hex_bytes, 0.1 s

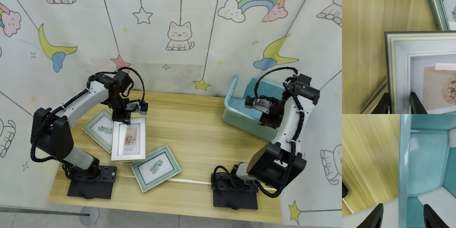R 377 749 369, -10 98 19, 43 -13 89, 54. L -185 825 394, 21 97 -13, 4 -14 -99, 27. Camera 955, 0 89 46, 100 -1 0

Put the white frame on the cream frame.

8008008008008008006D478E7CA7DC81E814775FFF
